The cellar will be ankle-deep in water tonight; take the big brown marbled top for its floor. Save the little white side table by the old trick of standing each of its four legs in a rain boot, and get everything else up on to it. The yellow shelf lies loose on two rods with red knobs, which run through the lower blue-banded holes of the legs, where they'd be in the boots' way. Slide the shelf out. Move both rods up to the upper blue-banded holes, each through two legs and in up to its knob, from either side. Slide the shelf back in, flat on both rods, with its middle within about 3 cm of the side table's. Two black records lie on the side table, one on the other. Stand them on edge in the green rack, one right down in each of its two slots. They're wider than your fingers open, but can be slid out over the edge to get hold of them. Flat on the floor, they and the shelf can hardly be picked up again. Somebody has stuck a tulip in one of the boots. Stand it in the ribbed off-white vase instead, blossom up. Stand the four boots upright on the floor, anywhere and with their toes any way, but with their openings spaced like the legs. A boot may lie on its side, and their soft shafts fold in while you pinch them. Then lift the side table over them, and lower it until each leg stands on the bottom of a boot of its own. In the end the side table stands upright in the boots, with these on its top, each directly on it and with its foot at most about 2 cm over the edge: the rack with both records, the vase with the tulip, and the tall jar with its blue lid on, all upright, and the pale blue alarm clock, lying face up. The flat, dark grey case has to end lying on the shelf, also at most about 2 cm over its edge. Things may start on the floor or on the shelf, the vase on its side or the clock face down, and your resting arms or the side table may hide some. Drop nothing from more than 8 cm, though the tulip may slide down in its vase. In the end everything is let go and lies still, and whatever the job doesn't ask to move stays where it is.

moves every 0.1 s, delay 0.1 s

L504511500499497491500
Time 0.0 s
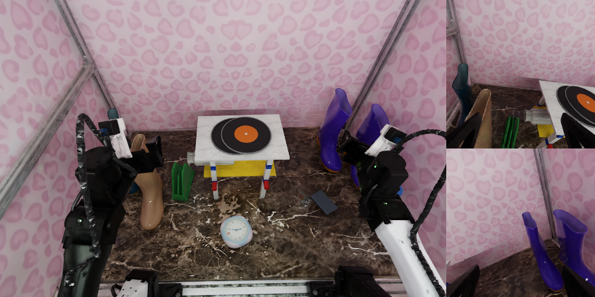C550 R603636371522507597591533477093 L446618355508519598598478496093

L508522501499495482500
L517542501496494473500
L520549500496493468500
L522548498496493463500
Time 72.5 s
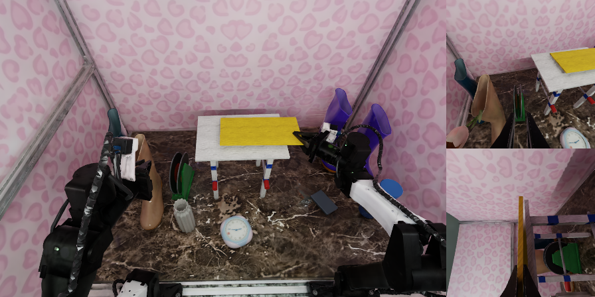C550 R559647387428503569500600496005 L451622340518534592598500481015

R498491496504498500495
R498495498
R498497499
hold
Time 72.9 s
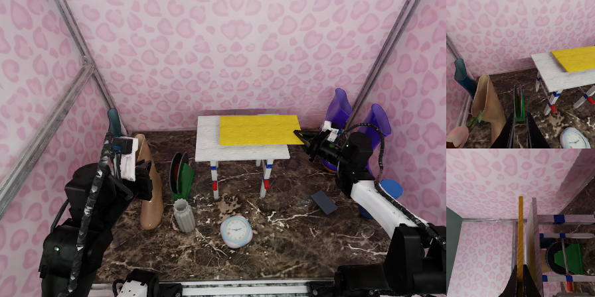C550 R558644386427500569500600499005 L451622340518534592598500481015

hold
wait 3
R499503500
R498507500502498500495
R498510500
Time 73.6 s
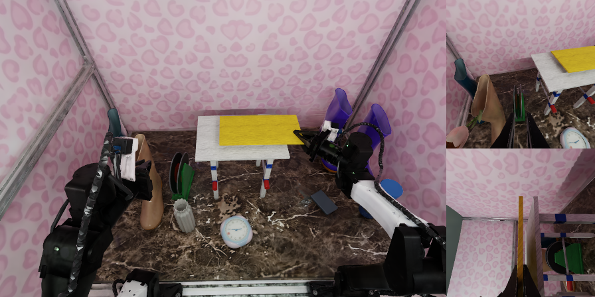C550 R558644386427500568500600501005 L451622340518534592598500481015

R498515500
R499521502497499500495
R500523503495500500495
R500520504495501500495
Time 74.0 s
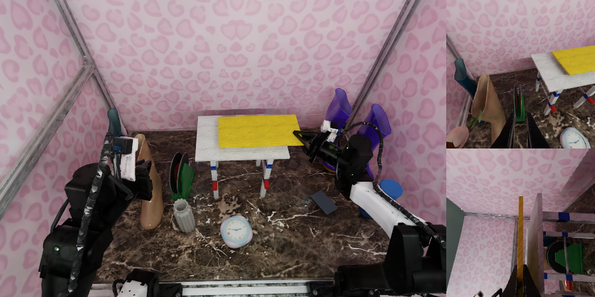C550 R557644385425497567500600504005 L451622340518534592598500481015

R500517503496501500495
R500515504496501500495
R500515504496501500495
R500515504496501500495
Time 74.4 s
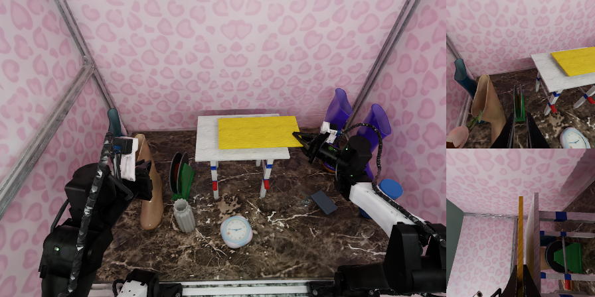C550 R557645384425497566500600504005 L451622340518534592598500481015

R500515504496501500495
R501514504496501500495
R501509503
R501503502
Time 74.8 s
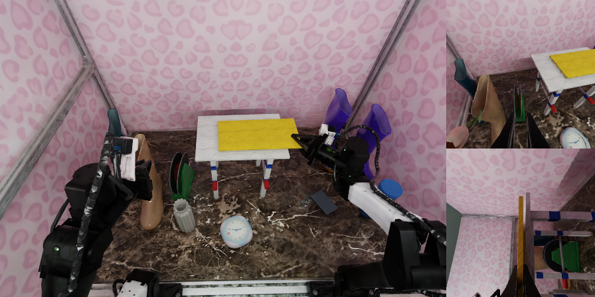C550 R557648385425499566500600501005 L451622340518534592598500481015

hold
hold
hold
hold
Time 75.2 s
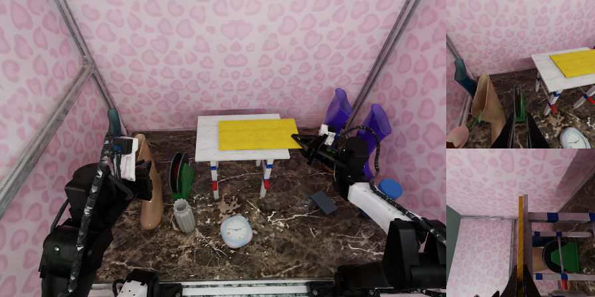C550 R557649385426500567500600501005 L451622340518534592598500481015

hold
R500500499500500500525
R500500499500500500525
R500500499500500500519
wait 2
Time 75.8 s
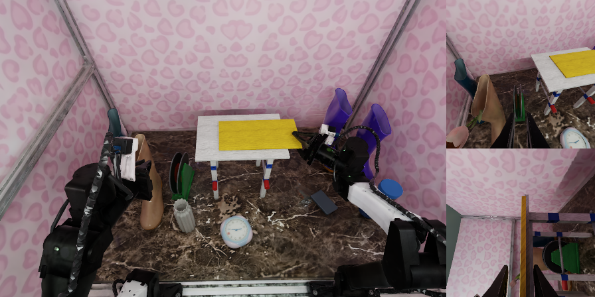C550 R557648385426499567500600501029 L451622340518534592598500481015

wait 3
R509504488499498499500
R519506476499496497500
R532515467503499489510
R541522465507502482510
R537536471511504472511
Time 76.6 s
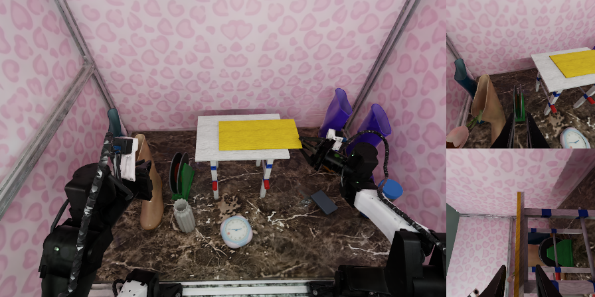C550 R564650379427502568505600502036 L451622340518534592598500481015

R531548478512505465506
R526555482512504461509
R526557482512503459506
R528556482512501458509
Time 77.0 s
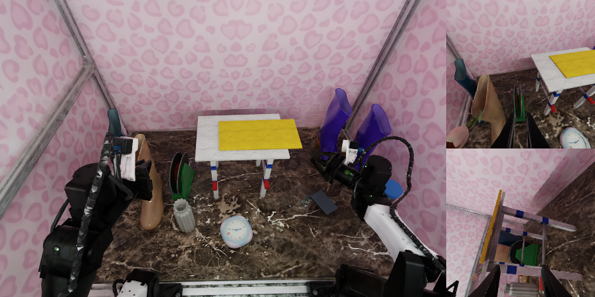C550 R574662372434515574535593513048 L451622340518534592598500481015

R530555482511500457506
R530555481510497456509
R529556480509494456506
R529555480508490456510
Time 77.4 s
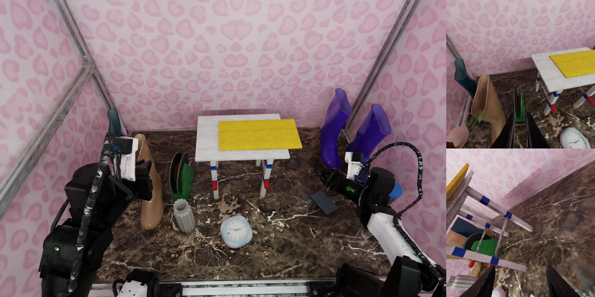C550 R584678367445531578569569521059 L451622340518534592598500481015

R529556479506488457507
R529558479505484458510
R529561477503482459507
R528560477501480462510
